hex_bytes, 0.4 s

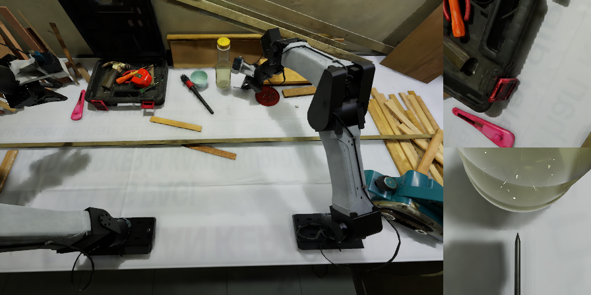R 100 526 495, -51 84 19, 23 -8 97, 3. L -455 335 296, 12 88 46, 40 38 -84, 35. Camera 539, 0 93 36, 100 0 0

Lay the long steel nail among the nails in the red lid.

7EF7F38077FF7F3805FFF8008008008008008009EA
